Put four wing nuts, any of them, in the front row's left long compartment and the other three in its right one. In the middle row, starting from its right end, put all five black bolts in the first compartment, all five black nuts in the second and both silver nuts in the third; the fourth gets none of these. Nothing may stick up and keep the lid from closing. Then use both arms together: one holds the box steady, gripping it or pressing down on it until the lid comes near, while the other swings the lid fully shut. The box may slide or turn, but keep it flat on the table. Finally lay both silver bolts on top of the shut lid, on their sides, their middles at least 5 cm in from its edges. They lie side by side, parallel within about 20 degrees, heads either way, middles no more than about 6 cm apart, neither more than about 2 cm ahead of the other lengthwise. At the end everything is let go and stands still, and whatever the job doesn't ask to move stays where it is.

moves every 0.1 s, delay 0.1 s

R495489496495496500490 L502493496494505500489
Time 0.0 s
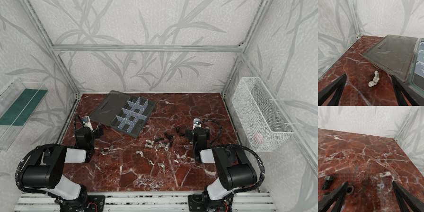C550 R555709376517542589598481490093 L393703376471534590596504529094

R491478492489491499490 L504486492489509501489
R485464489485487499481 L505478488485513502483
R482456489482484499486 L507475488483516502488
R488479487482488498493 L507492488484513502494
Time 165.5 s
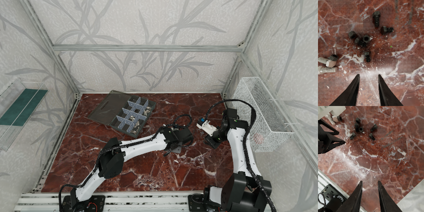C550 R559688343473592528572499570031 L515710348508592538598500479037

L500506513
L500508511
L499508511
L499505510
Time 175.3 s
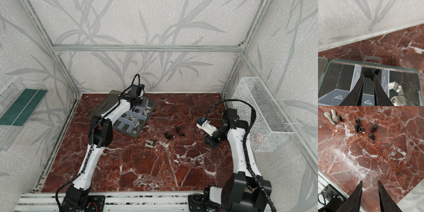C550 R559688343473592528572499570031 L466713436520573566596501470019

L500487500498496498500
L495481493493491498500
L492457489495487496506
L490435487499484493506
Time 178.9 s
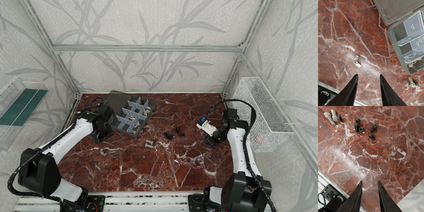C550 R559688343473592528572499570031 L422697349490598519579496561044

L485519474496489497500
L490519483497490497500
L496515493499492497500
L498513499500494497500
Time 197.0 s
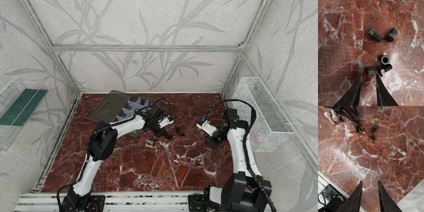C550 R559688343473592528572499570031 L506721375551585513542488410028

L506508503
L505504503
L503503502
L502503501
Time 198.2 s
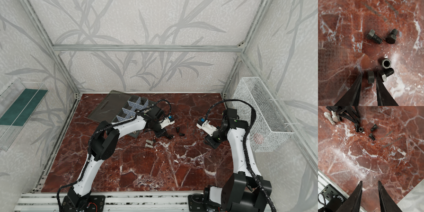C550 R559688343473592528572499570031 L507722376552584513542488410011

L500503500500499500489
L499503501499499500489
L499503501499499500489
L499503500
L499503500
L499503500
L499503500
L499503500
L499503500
L499503500
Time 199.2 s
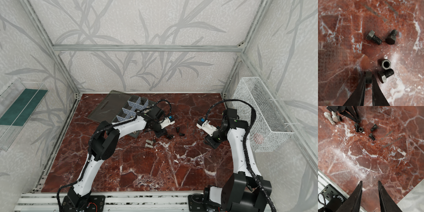C550 R559688343473592528572499570031 L508722376552584514542488410012

L498503500
L498503500
L498503499
L498503499
L498503499
L498503499
L488493496497496504490
L478484492495492507490
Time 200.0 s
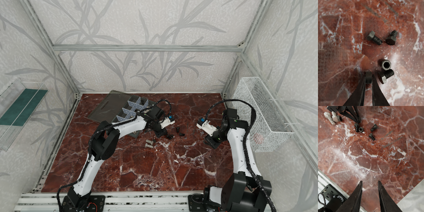C550 R559688343473592528572499570031 L508722376553584514543488410012

L472462490496490508490
L468440489498488508490
L464424503503487505490
L473432509505490501490
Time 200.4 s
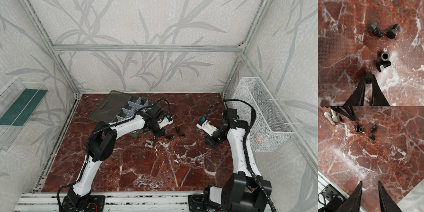C550 R559688343473592528572499570031 L502715373545588513551486415012

L470433520507489500490
L463453526506488501490
L457465530505488503490
L456469533505488503490
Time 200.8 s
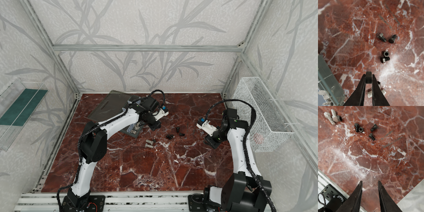C550 R559688343473592528572499570031 L494704380543588520559489420012

L467469526505491502490
L469473525505492502490
L467480525504491502490
L463484528503490503490
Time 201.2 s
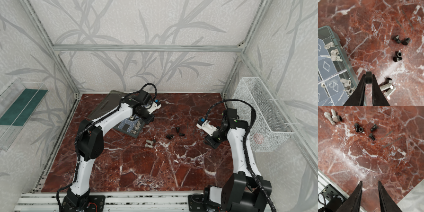C550 R559688343473592528572499570031 L485700388540588526566492426012

L467487525503492503490
L467490527503492503490
L467494526502492504490
L465495530502491504490
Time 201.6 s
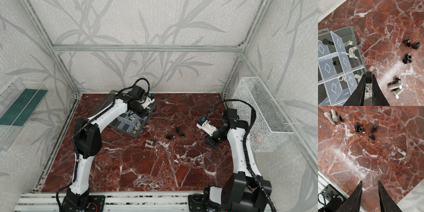C550 R559688343473592528572499570031 L476698397537587531573494432012

L469494525502492504490
L469494527504492503490
L471494529505492503490
L470495536506491502490
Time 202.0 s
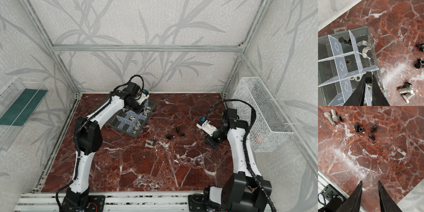C550 R559688343473592528572499570031 L468698405533587536578496438012

L473494532506492502490
L477504531506491501490
L483512531506491501490
L489512529507492500490
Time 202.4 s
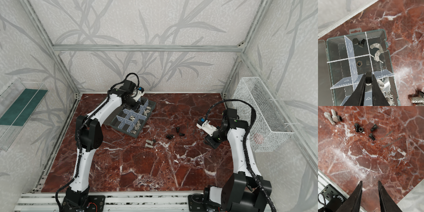C550 R559688343473592528572499570031 L462702413529587540583498444012

L493518523505494501490
L496521518504495501490
L496521513503496501490
L496523509502497502490
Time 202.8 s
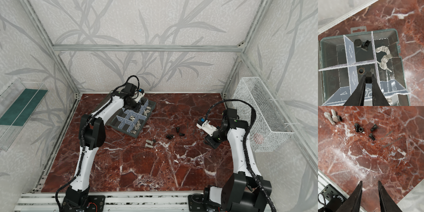C550 R559688343473592528572499570031 L462711418528586542585499447012

L495515506501498502514
L495505505502498502506
L496497505503498501500
L495495504503498501500
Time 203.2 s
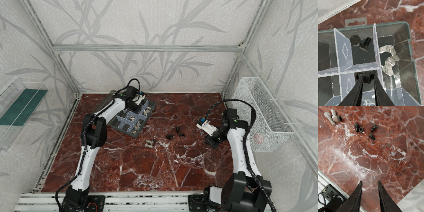C550 R559688343473592528572499570031 L462716419527587541585499447018

L495495503
L495496502
L495495502
L491488491496498503500
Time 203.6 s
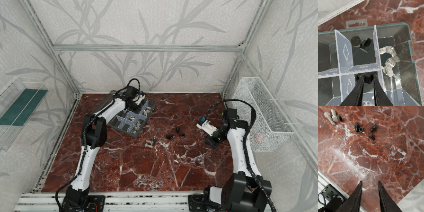C550 R559688343473592528572499570031 L462716419527587542585499448018

L488481481490496504500
L492457489495493501500
L498436501503490497500
L516434494506489494512
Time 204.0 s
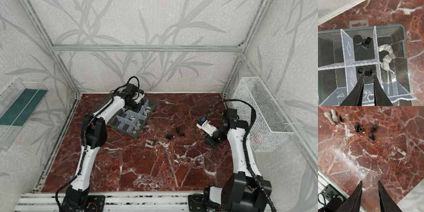C550 R559688343473592528572499570031 L462708418526588541587496451018

L530436481506489493512
L537450467504491494515
L537457462503493495509
L529466465503492496505
